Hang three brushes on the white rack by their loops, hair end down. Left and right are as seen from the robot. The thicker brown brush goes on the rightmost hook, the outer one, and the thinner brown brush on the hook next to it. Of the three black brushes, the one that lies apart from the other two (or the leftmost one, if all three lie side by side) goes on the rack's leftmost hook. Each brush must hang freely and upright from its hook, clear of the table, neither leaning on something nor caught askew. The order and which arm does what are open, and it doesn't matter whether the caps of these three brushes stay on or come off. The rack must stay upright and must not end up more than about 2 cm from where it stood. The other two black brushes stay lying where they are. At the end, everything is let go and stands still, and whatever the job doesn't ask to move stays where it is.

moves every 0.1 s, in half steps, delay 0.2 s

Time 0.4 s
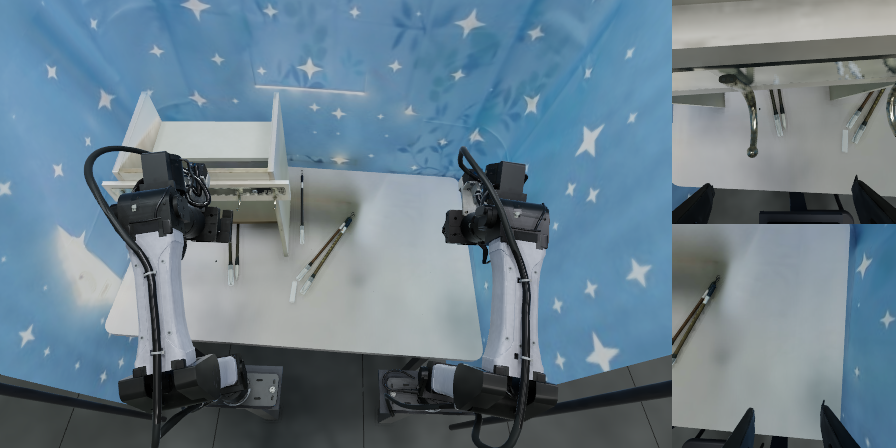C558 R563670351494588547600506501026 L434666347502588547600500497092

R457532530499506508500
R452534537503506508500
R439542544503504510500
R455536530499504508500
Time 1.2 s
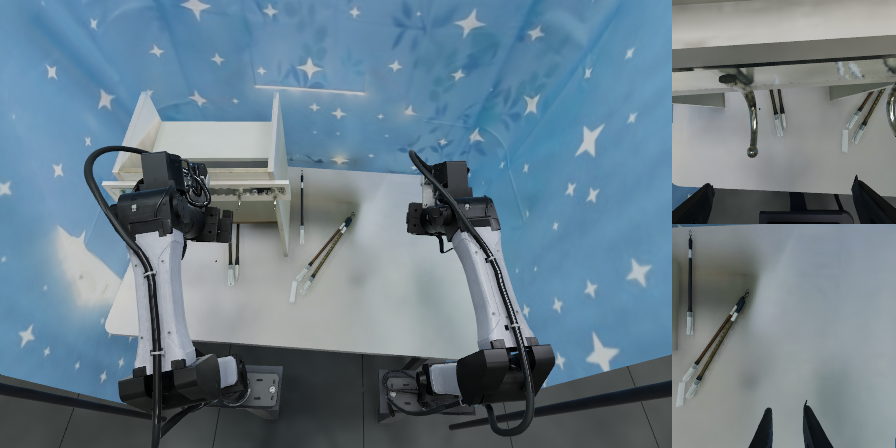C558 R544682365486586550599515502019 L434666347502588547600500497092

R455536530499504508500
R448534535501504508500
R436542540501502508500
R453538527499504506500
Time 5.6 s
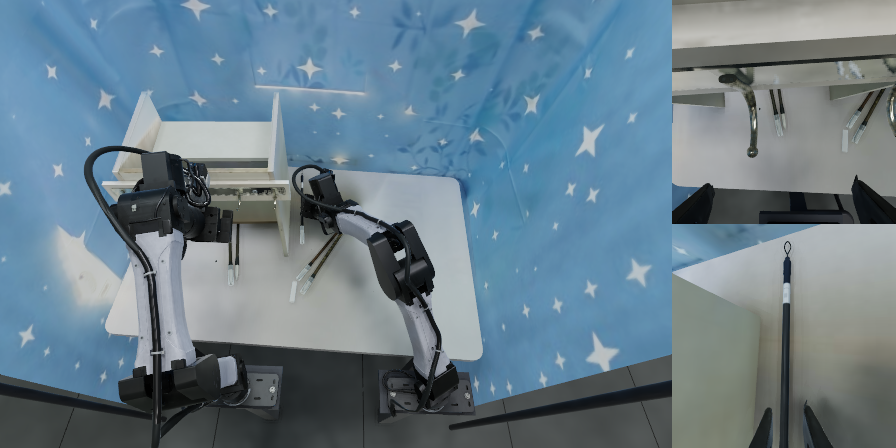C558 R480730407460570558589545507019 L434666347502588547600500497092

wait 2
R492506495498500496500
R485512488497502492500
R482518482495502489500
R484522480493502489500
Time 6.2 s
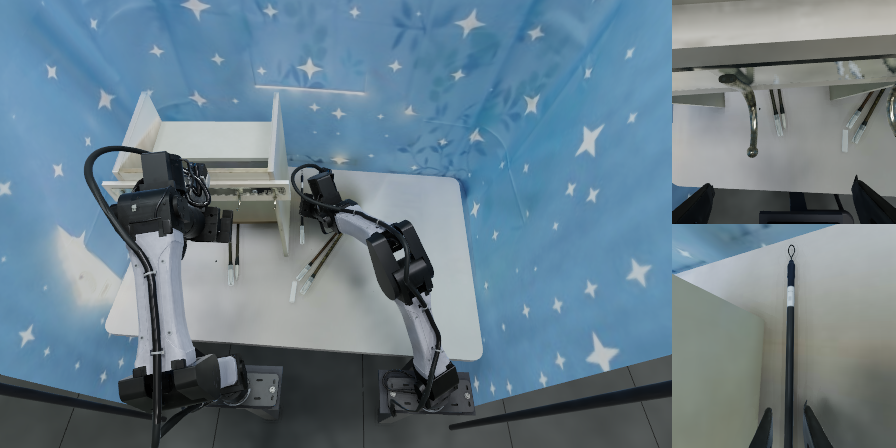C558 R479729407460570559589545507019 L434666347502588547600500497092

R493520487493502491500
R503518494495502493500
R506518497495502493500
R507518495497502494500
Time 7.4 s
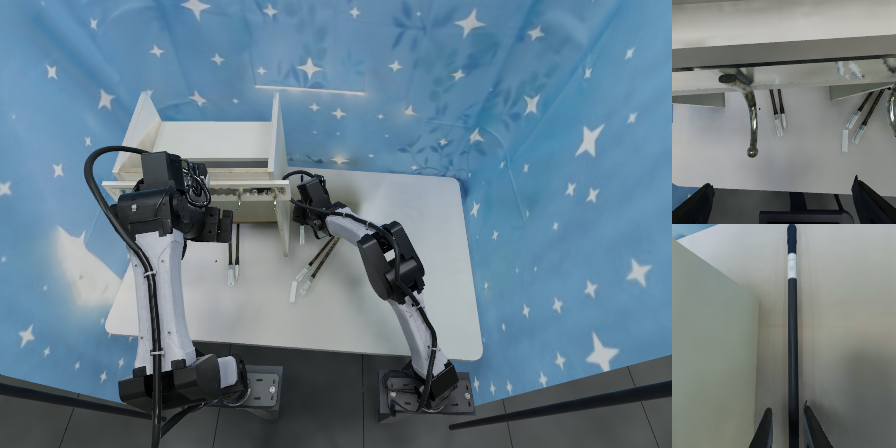C558 R477736404465575555592540505019 L434666347502588547600500497092

R507508495
R505508494
R505508494
R505506494
R505506494
R505506494
R505506494
R503506494
R502506496
R502502496
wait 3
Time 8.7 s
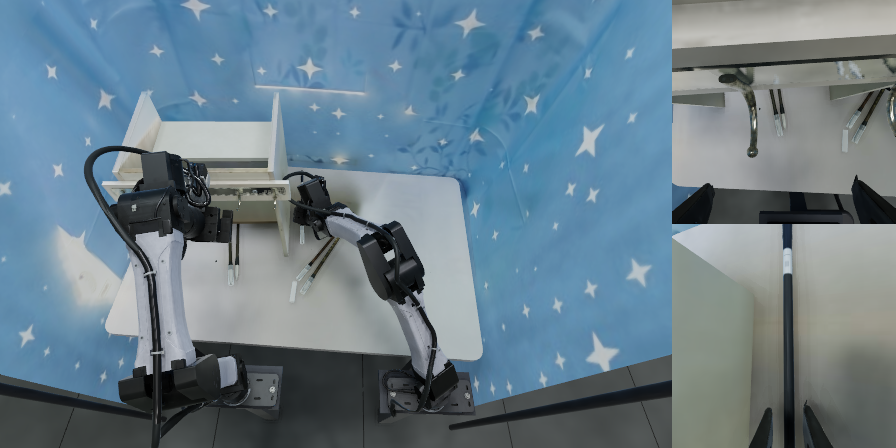C558 R477737404465576555592539504019 L434666347502588547600500497092

R500496502
R500500502
R500504500
R500508500498500500500
R500510500
R498506502
R498506502
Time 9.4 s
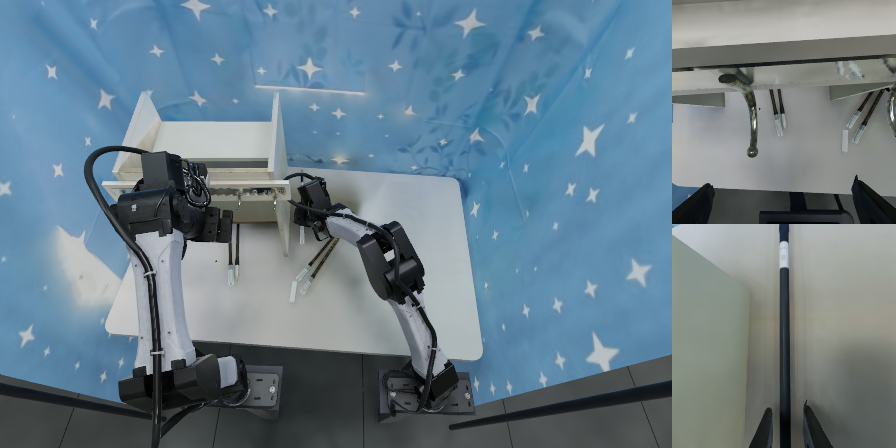C558 R477737403465577554592538504019 L434666347502588547600500497092

R498506502500502500482
R498506502500502500482
R500506502498502500493
R502508502498502500493
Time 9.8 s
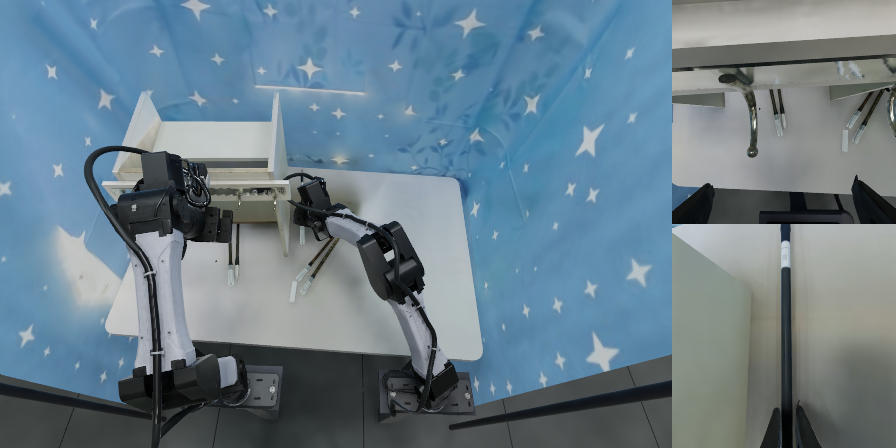C558 R477737403465576555592538505009 L434666347502588547600500497092

R502506504498502500493
R502494504500502502493 L515498493502500500460
R504484502 L532498485504502498460
R511470495 L557494478506500499460
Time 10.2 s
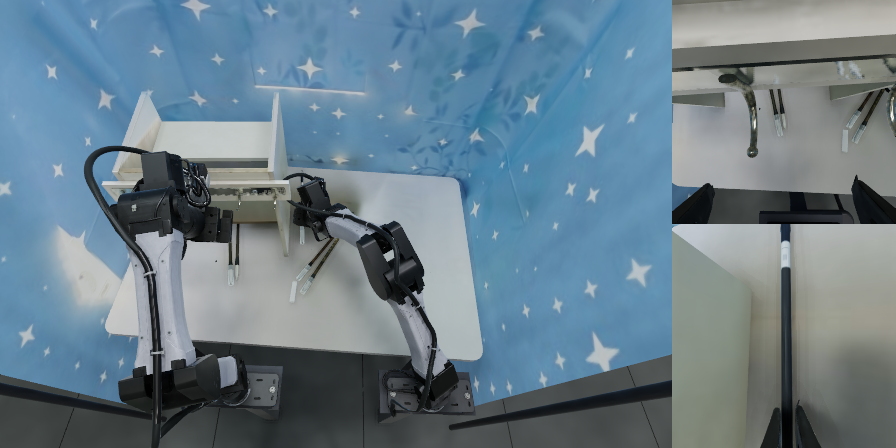C558 R477737403466576554592538505009 L435666347502588547600500496062

R517456490 L573488473512498497473
R517452488 L556486480512496497486
R525430474510502499493 L554488485510492497500
R532410465520506498493 L563490490510492497500
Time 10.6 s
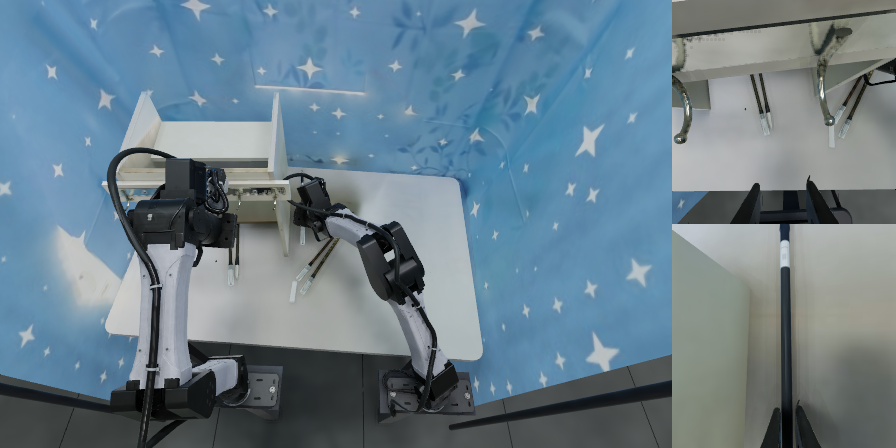C558 R479737401467578553593537504008 L447665343505586550600499491027

R529406475522506498493 L555494494510492497500
R521392472532506497493 L549490495510488497500
R522390462541508496493 L548488499512486497500
R527398453539508492493 L552488501512488497500
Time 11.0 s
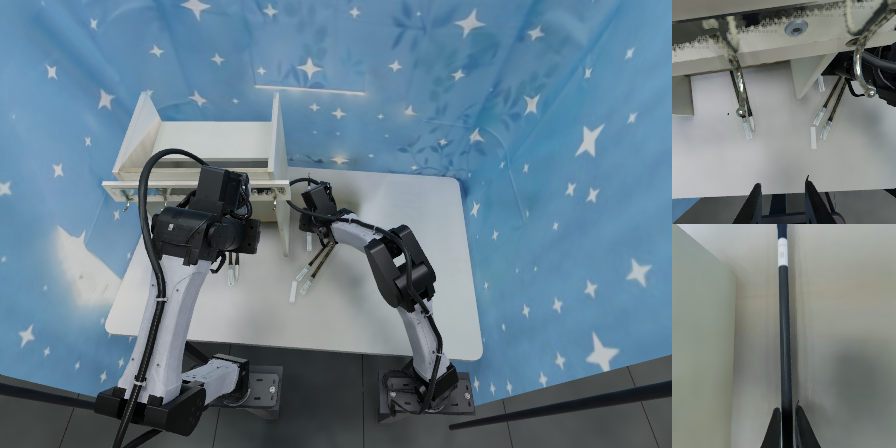C558 R484731395472575560594533503008 L458664342507585553599499488027

R531402449543510488493 L557488510513488495500
R538406448548512487493 L565488517515488495500
R535420457539512488493 L552488519512488497500
R539422454539512488493 L551484527514488497500
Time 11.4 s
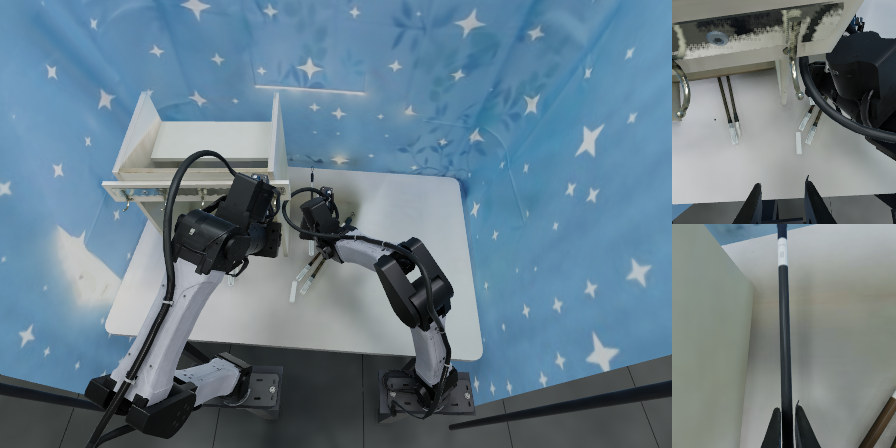C558 R486723386477565572596528506008 L468664342508582556599499487027

R541420450545514489493 L557476536519490496500
R537428456539512488493 L551476533517492494500
R539426452540514486493 L548478539515492495500
R544424446544516486494 L551476549517492494500
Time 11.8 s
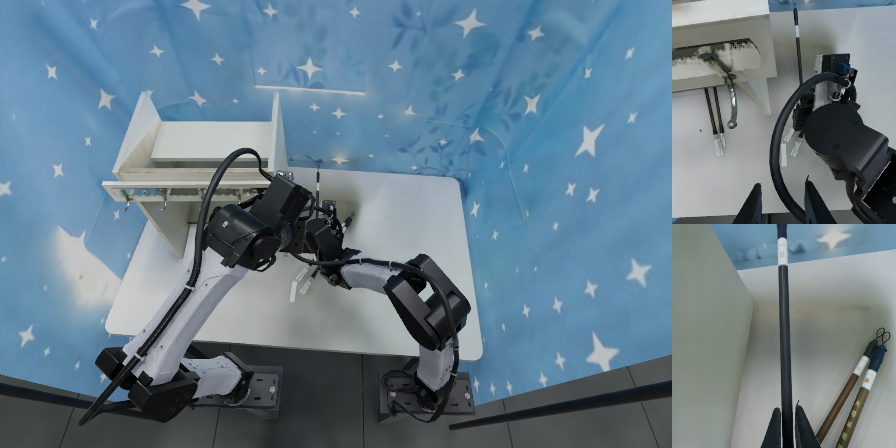C558 R490717378484552584598520507008 L478664346507580560599500488027

R541430452537514488494 L546478545517494496500
R544430448537514488494 L545486547516494498500
R548428445542516486494 L549486553519494496500
R542436448535514488494 L543484549517494496500
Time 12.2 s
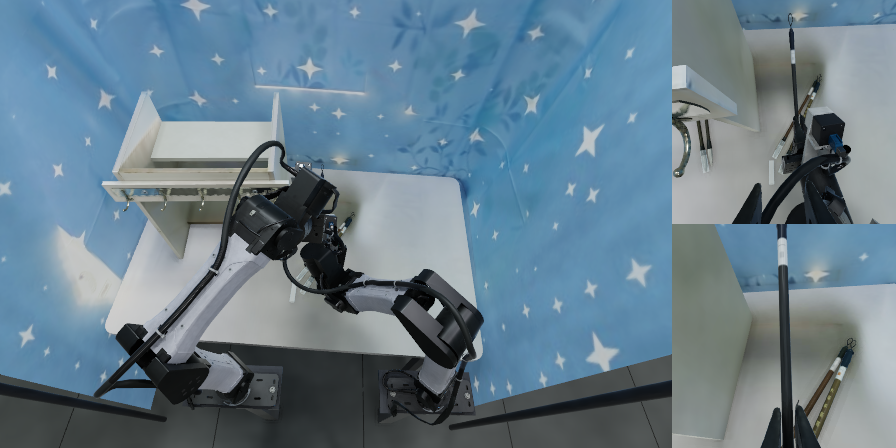C558 R494711370490537593599513505008 L486664353507577564599500489027

R544440446534516485494 L542498542514496497500
R546440446534516485494 L544500539516496498500
R544442444532516485494 L543504535516496498500
R538454460522514486494 L528510523510496501500
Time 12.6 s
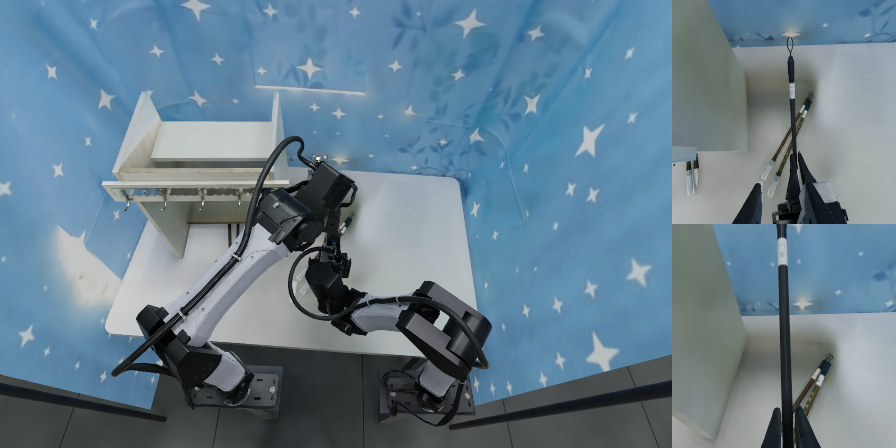C558 R498704361496518598600508503008 L494664361508571570599499489027

R530468479511510489494 L518518518508494503500
R523472490506508497494 L516522516508494503500
R515472493508504503494 L519526514508496503500
R511472493508502505494 L515524512506496503500
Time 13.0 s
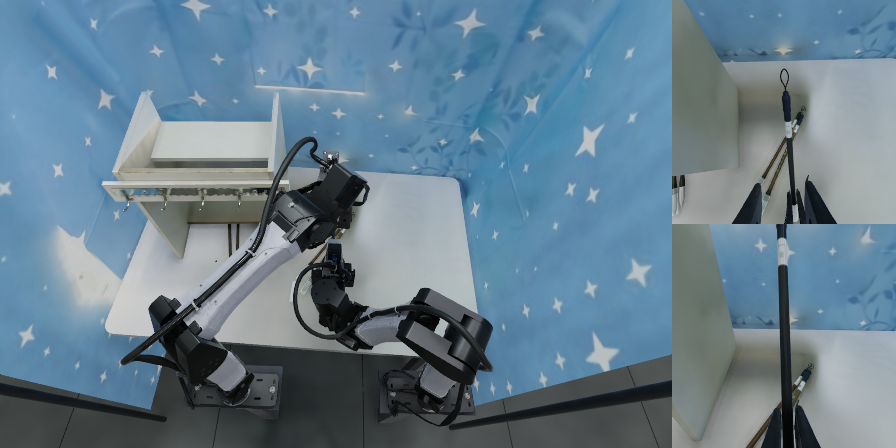C558 R501701357502511599600500498008 L499666365508567574599499490027

R509474493506500505494 L511520509504496502500
R507478493 L511518509504496500500
R504480496504500504494 L511518509504496500500
R502488498 L511518507
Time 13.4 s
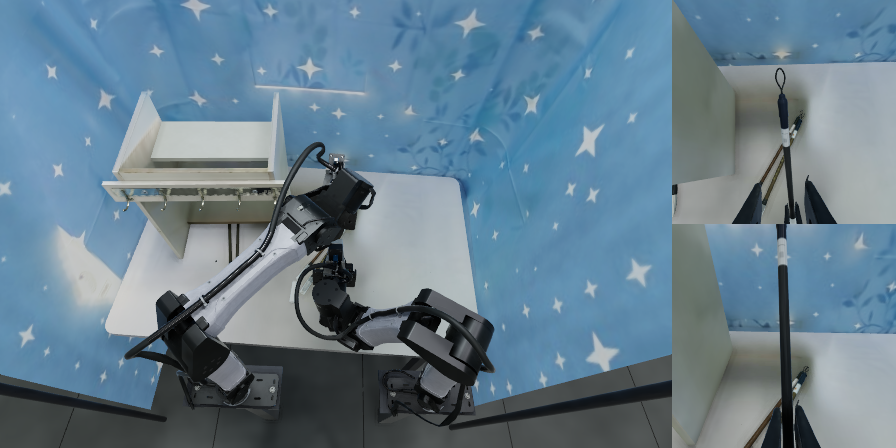C558 R502699357503510599600501497008 L501668367508565575600500490027

R502496498 L512518505504496502500
L510514505
L504510502
L502506502
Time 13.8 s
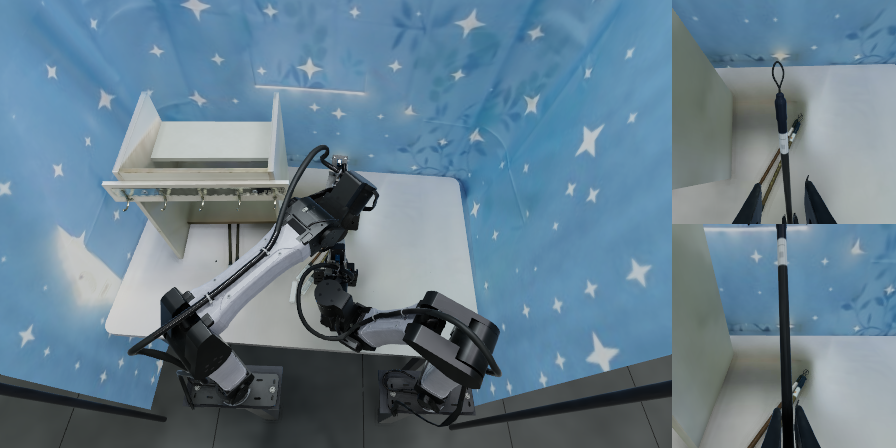C558 R502698356503509600600502497008 L503670368507565576600500491027

L502504502
L502504500
L504504500
L502506500
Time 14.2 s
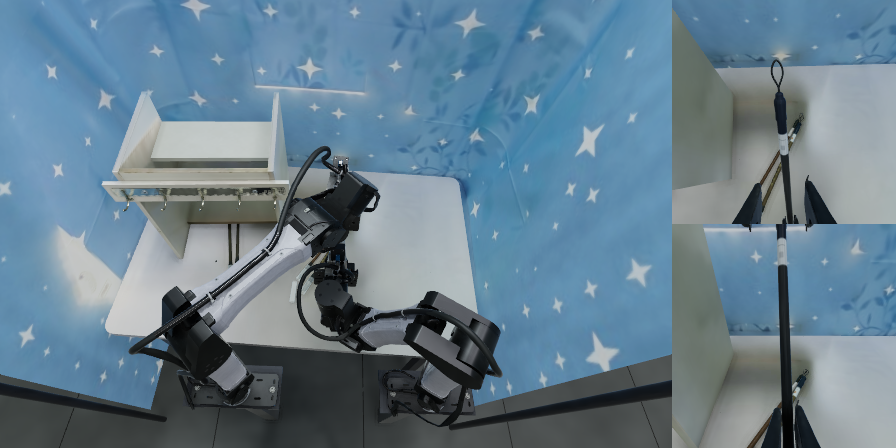C558 R502698356503509600600502497008 L503670368506564576600501491027

L502504500
hold
hold
hold
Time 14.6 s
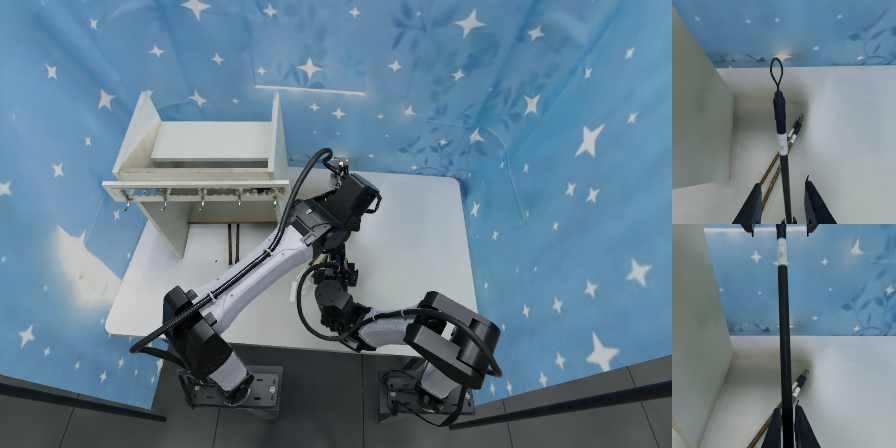C558 R502698356503509600600502497008 L503671368506564577600501492027

hold
L500510516501496494500
L499518528499492492500
L497522526497492492500
L493524525496494496500
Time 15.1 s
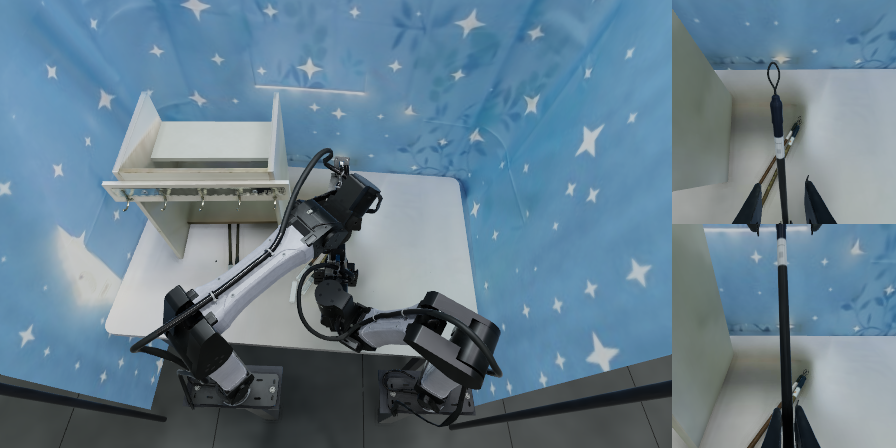C558 R502698356503509600600502497008 L504672370506563578600499494027

L492518523
L492516523
L494516519
L494516517
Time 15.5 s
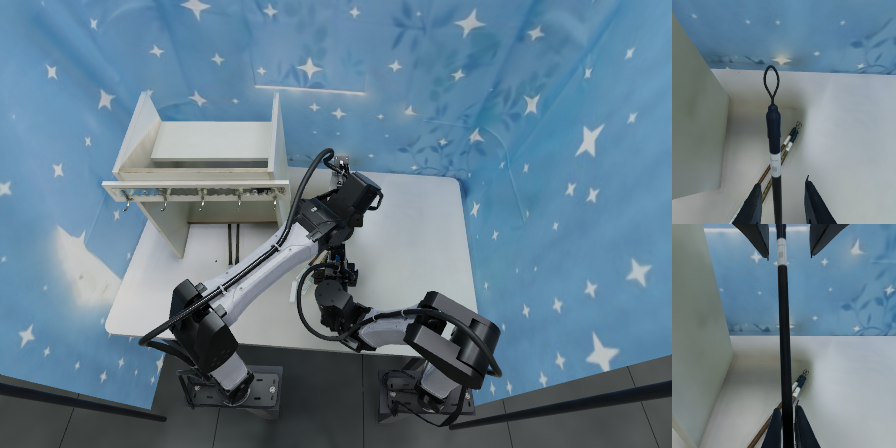C558 R502698356503509600600502497008 L504675373505563578600497496027

L494516516
L494516517
L494514517
L493512511
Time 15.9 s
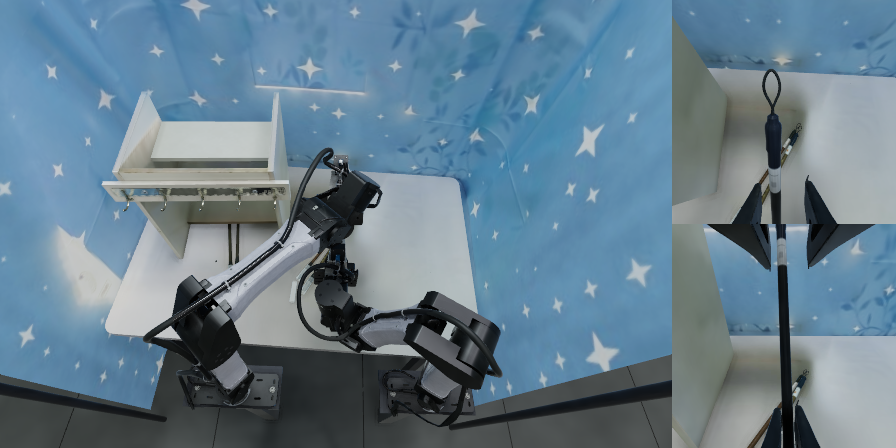C558 R502698356503509600600502497008 L505677375505563578600496497027

L493508507
L493504505
L493502505
L493502505
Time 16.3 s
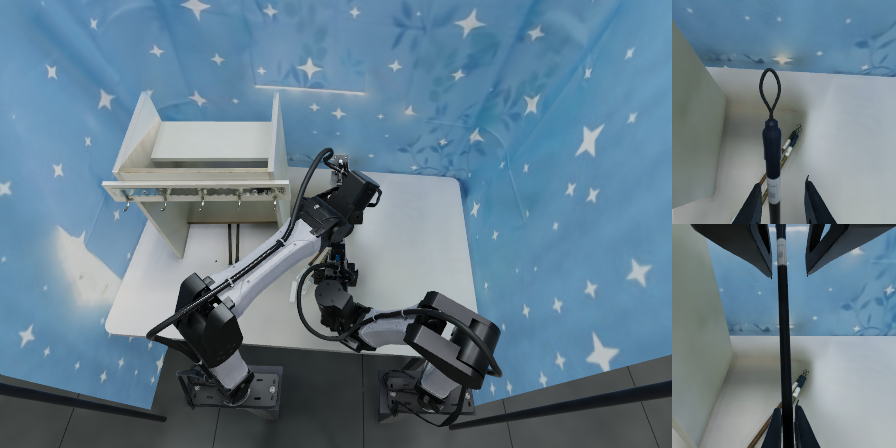C558 R502698356503509600600502497008 L505678376505563578600496497027

L493502505
L493502505
L498502504
L500500502
hold
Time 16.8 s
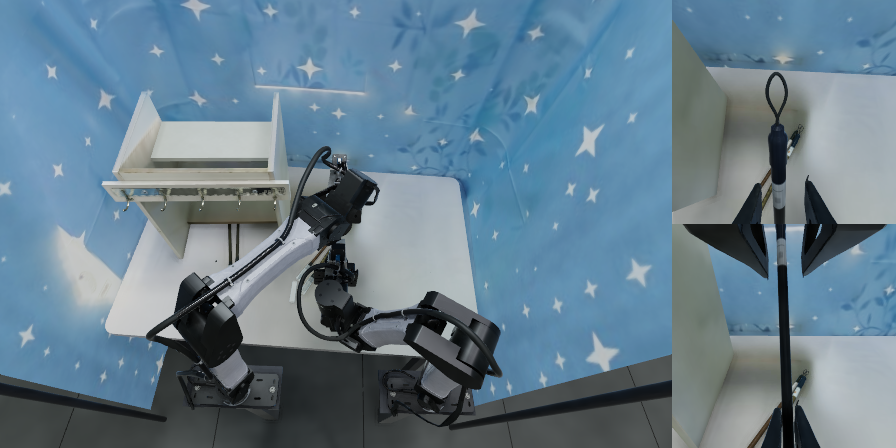C558 R502698356503509600600502497008 L504678377505564577600496496027

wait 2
L496500502
L492498501
L494498499500500500474
L496500498500500500474
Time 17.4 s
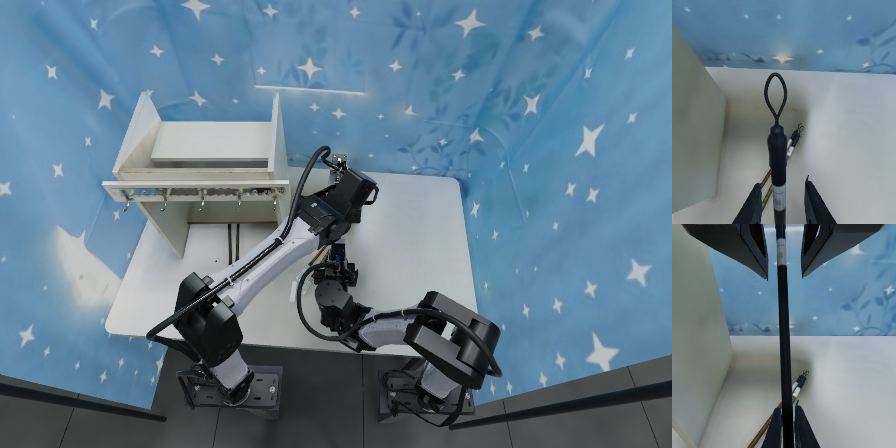C558 R502698356503509600600502497008 L503678377505564577600496496027

L498498496500500500492
L498498496500500498492
L498498498500500498492
R500500500500500500524 L498498496
R498500500500500500524 L498498496
R498500500500500500516 L498496498
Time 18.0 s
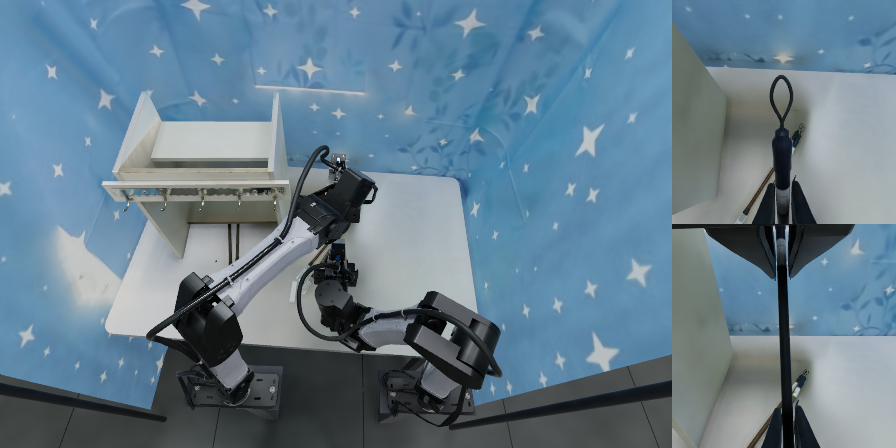C558 R503698356503509600600502497014 L503679377505564577600497496009

L498490500
L498490500
L498490500
R499498486 L498490500
R499498470 L498490500
R509502455 L490484497510502505492
